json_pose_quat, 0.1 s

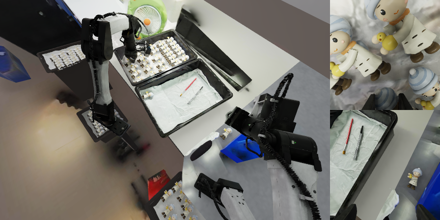R 237 -207 226, 51 30 -81, 10 -95 -29, 70. L 381 444 64, -4 5 -100, -84 -55 0, 27. Camera -84 -90 721, 38 24 -90, 54 -84 0
{"right": {"position": [0.237, -0.207, 0.226], "rotation": [0.155, -0.951, -0.010, -0.268], "gripper": 0.070}, "left": {"position": [0.381, 0.444, 0.064], "rotation": [0.012, -0.880, 0.475, 0.026], "gripper": 0.027}}

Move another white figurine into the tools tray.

{"left": {"position": [0.383, 0.444, 0.062], "rotation": [0.012, -0.874, 0.486, 0.026], "gripper": 0.015}}
